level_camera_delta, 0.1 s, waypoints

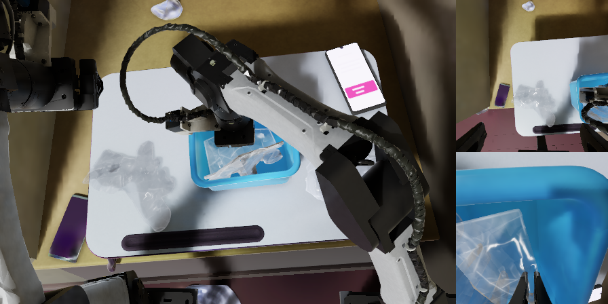R -60 766 350, 0 99 12, -2 -12 99, 8. L -286 549 330, 2 88 47, 100 -1 -1, 93. Camera 862, -9 92 37, 99 10 0

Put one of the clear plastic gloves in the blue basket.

R502502497497499499492
